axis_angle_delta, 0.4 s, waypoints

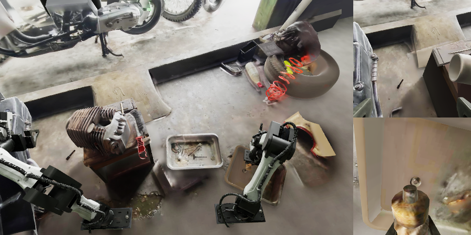R 275 -439 -236, -2 2 -100, -29 -96 -1, 26. L 269 566 189, 83 0 -56, 2 -100 3, 94. Camera -143 -3 865, 56 -3 -83, -4 -100 0

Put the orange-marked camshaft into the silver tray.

right position: 3.0 4.5 -0.6; rotation: 0.01 0.06 1.00 28.8; gripper: 0.0
left position: 0.0 0.0 0.0; gripper: 9.4
